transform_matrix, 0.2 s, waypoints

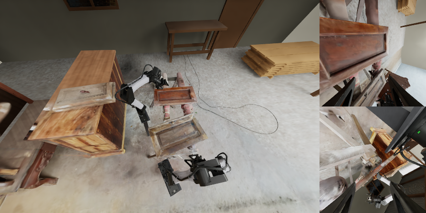R 193 -268 803, -54 64 -55, -78 -14 61, 71. L 305 375 963, 69 -17 -71, 63 -34 70, 69. Camera -45 -250 1667, 23 51 -83, 91 -42 0
right matrix: -0.309 -0.784 -0.539 0.193 -0.759 -0.138 0.636 -0.268 -0.573 0.606 -0.552 0.803; gripper: 0.071
left matrix: 0.364 0.630 0.685 0.305 0.923 -0.344 -0.174 0.375 0.126 0.696 -0.707 0.963; gripper: 0.069

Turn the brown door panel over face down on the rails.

right matrix: -0.606 -0.607 -0.514 0.184 -0.642 -0.009 0.767 -0.249 -0.470 0.795 -0.383 0.794; gripper: 0.066
left matrix: 0.525 0.523 0.672 0.342 0.851 -0.345 -0.396 0.297 0.025 0.779 -0.626 0.923; gripper: 0.070
